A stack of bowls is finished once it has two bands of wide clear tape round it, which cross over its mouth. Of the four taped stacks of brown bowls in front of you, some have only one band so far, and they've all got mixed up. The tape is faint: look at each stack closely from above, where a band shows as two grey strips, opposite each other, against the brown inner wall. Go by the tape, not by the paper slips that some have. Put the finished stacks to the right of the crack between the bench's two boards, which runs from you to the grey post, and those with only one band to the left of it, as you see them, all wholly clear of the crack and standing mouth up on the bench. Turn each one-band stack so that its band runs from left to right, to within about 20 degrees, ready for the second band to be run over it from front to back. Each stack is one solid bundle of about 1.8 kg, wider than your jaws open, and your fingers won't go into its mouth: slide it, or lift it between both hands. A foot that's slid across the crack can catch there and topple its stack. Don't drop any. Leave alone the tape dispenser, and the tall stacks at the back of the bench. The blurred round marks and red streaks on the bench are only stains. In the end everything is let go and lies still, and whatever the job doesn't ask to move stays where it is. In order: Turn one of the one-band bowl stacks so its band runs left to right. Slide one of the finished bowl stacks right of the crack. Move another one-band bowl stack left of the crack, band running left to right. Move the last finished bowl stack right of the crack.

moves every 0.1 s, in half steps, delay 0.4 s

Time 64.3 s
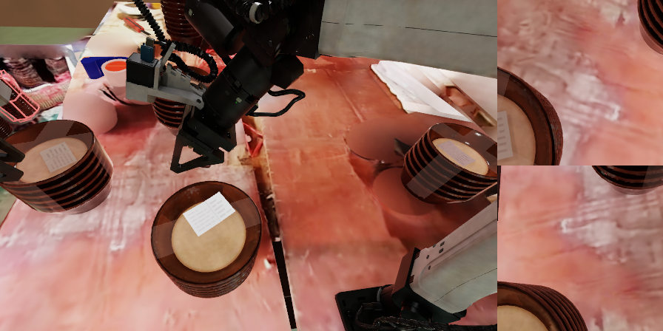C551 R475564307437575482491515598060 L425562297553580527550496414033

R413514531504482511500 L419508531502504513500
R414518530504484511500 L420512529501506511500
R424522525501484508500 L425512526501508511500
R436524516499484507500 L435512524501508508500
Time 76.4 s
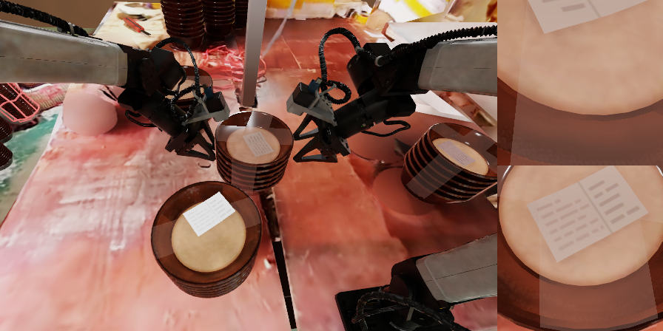C551 R530583331432573504508501600060 L489592333573567487494487401033

R438494502505492512500 L477510483501508496500
R425492499507492514500 L464510480498506499500
R409488499510490516500 L453508481498506499500
R402484501511488518500 L448506484
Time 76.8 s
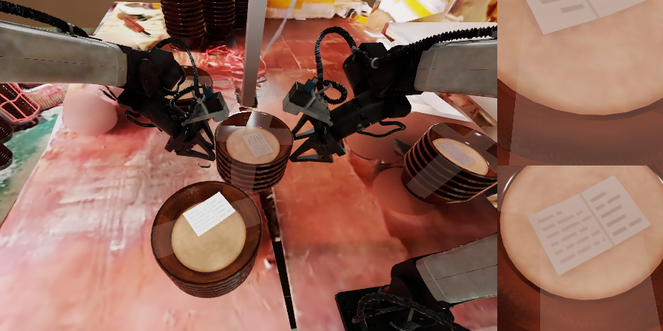C551 R528583331432573505509502600060 L489592333574566487493488401033

R408480500513486519500 L450506484
R416480500512486520500 L459504483496504502500
R446490499507490514500 L472506484495502503500
R473498498503492505500 L479510482492500506500
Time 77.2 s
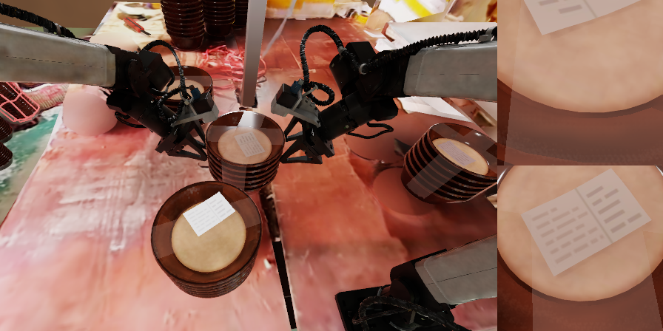C551 R523585330433574505511503599060 L484593333575565488492491401033

R480496499503492505500 L493508478490502502500
R482492500503492508500 L504506474489504501500
R473482498505490512500 L519500469488508495500
R463474497507486516500 L531492466488510490500
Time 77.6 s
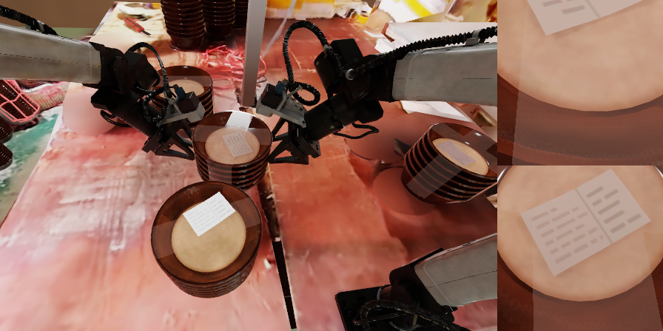C551 R517584330433574506511501599060 L478593333576564488491492401033

R464468493509484521500 L544488464488512487500
R465462491510482522500 L556484461489512482500
R480460486510480522500 L573484460489512482500
R494460482512478523500 L588482459490512481500
R517458477512478523500 L611482456491512482500
R529458475515478523500 L625482454493514481500
R542462478514480520500 L636482458494514482500
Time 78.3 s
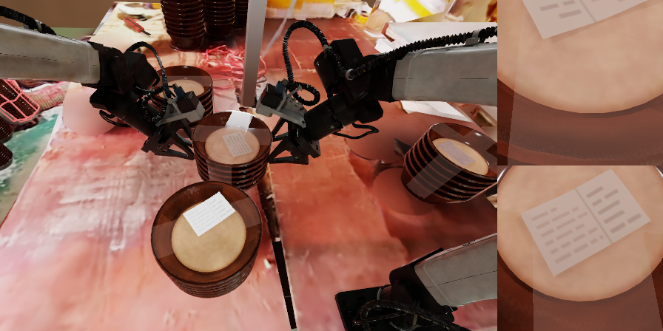C551 R518584330433574506511502599060 L478592333576564488491492401033

R547466485514482520500 L639482460496516483500
R528466489514480520500 L619484465497514485500
R522472495513486516500 L615490467499518486500
R525480498509490511500 L619498468500522487500
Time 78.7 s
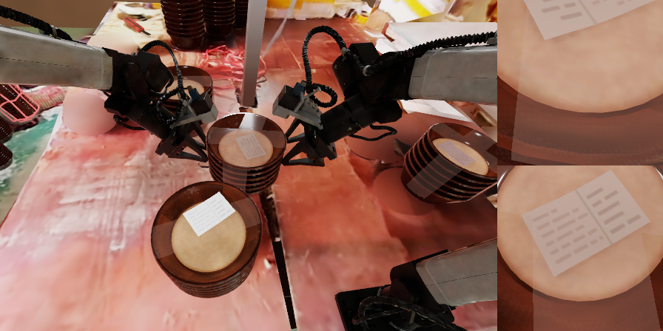C551 R526584329433574505511503599060 L487592331577562488491491401033

R513480498509490511500 L612506467502522488500
R500500500500500500500 L500500500500500500500
R500500500500500500500 L500500500500500500500
L495510493
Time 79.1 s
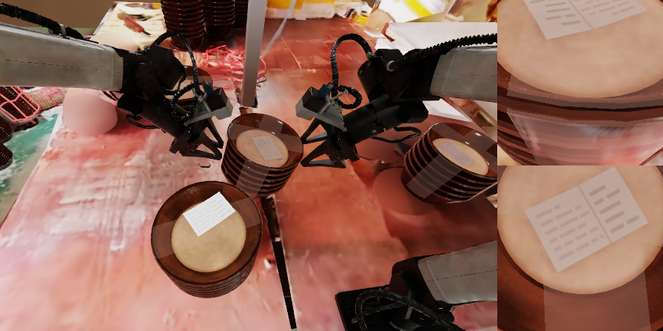C551 R535584328432573506510501600060 L494588331579561489493491401033

L501510490
R496498499 L495510493
R502498504503492500500 L495510493498498509500
R509500511501486498500 L497510492498496514500
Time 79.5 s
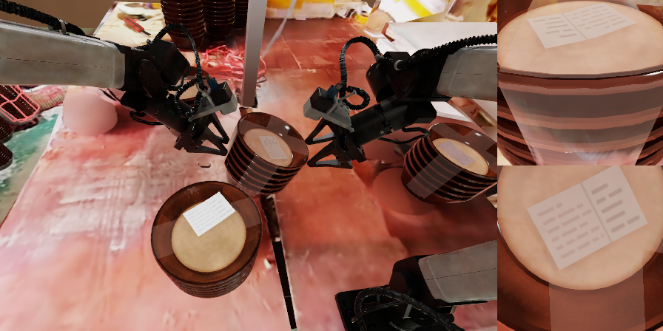C551 R538584328432573507511501599060 L496586332580559490492493401033

R519502521503476497500 L496508489502490523500
R528502535501466496500 L495512488503486534500
R531502534503460497500 L493516489503482539500
R532504524503458500500 L491520492505480541500
R513522503500466500500 L488526492500484534500
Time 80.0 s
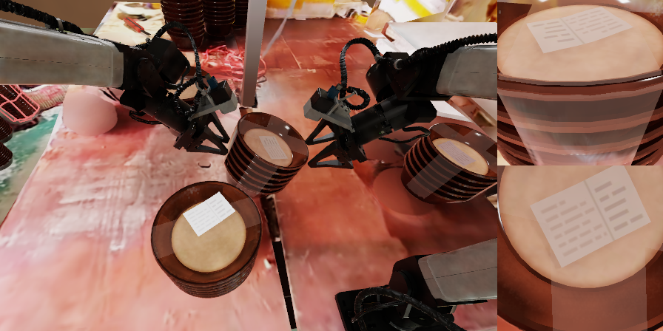C551 R538584329432573505508501600060 L496585331580559490492494400033

R493536489500478500500 L487528494496488526500
R479544485497486500500 L487530494494492519500
R472552487499490502500 L487532494493494518500
R458534493502492504500 L487530494491494516500
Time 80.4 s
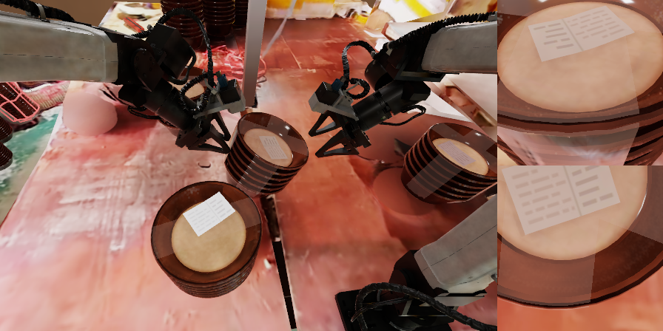C551 R543585336433574496493500600060 L497582330573568498498499400033

R450514500503494505500 L487530494493494515500
R444492505502498510500 L483530496494494513500
R441478502501500514500 L479530497497496510500
R442468500501500514500 L471532497496498507500
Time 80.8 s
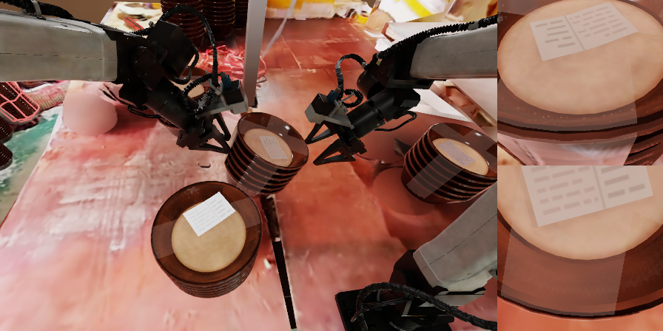C551 R540591333433574490486501599060 L497582330571571500500500400033

R443462496501498514500 L467530496
R447460494501498514500 L470524495
R457466495501498511500 L476516498
R467470501503500508500 L485504503507504495500
